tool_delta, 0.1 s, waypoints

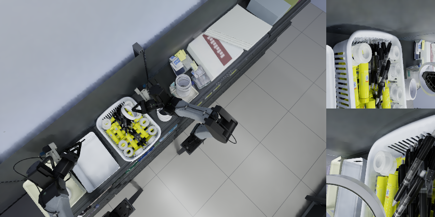R -148 917 286, -91 41 -11, 32 83 45, 9. L -389 860 87, 24 48 84, 46 -82 34, 51. Camera 1083, 0 95 30, 100 0 0

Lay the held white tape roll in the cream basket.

R480464546528495534491 L481558537466494473501
